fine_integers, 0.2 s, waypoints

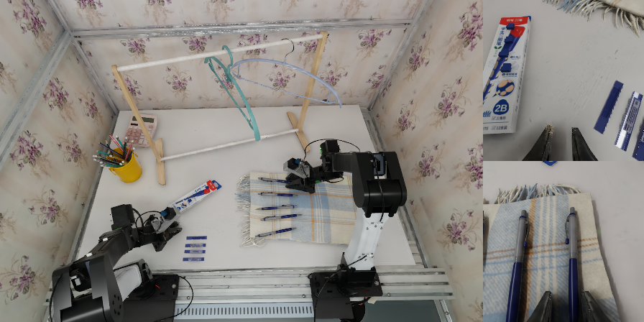R 350 -168 27, 8 79 -61, 99 -13 -3, 30. L 183 229 31, 42 -66 -62, -84 -54 1, 20. Camera -129 -7 923, 54 1 -84, -1 -100 -2
34998,-16755,2702,-17956,-15572,-8518,3012,18331,22855,3086,22021,-11924,10564,2028

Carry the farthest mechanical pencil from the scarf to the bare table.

34986,-17461,1332,-18175,-15684,-8623,3036,18342,22868,3084,22021,-11932,10568,2042
